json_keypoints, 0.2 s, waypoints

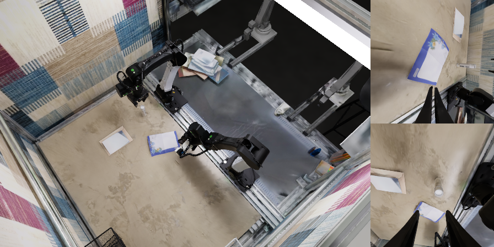R 178 -311 158, 6 2 -100, -99 -9 -6, 50. L 128 -16 79, 41 -62 -66, 6 -71 70, 4. Camera 485 467 1491, -28 -35 -89, -77 63 0
{"right": {"points": [170.9, -313.6, 278.0, 213.2, -308.0, 160.5, 143.4, -314.3, 156.0]}, "left": {"points": [77.9, 58.3, 158.6, 128.3, -24.9, 87.3, 126.9, -7.7, 70.3]}}

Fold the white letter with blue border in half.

{"right": {"points": [199.3, -291.5, 266.3, 236.8, -250.5, 154.2, 183.0, -294.4, 142.3]}, "left": {"points": [78.6, 59.3, 158.4, 128.4, -24.4, 87.2, 126.9, -7.1, 70.0]}}
